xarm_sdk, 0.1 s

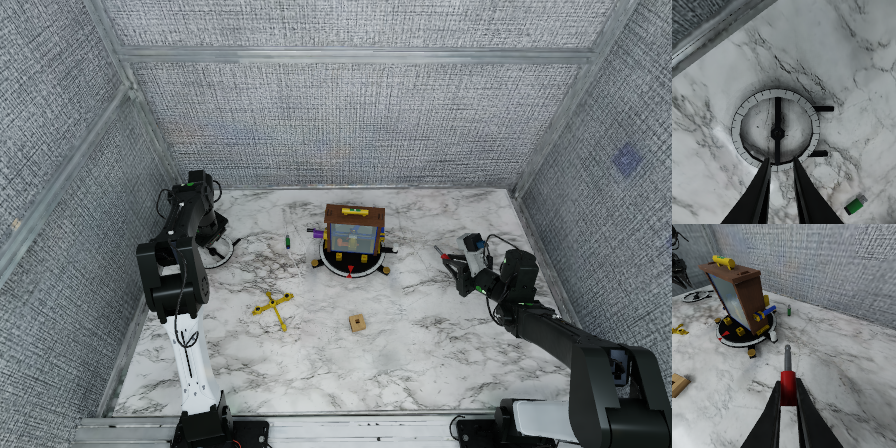R 367 -228 139, 77 53 -37, 56 -83 0, 15. L 482 413 69, 17 16 -97, 85 -53 6, 24. Camera -119 60 885, 63 0 -78, -1 -100 0
right.set_servo_cartesian([366.9, -228.1, 139.2, -179.7, -68.4, 34.1])
right.set_gripper_position(130)
left.set_servo_cartesian([482.1, 413.0, 69.1, 176.3, -13.2, 59.1])
left.set_gripper_position(217)

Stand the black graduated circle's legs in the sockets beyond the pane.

right.set_gripper_position(0)
left.set_servo_cartesian([463.0, 404.5, 68.5, 179.4, -9.6, 56.9])
left.set_gripper_position(209)
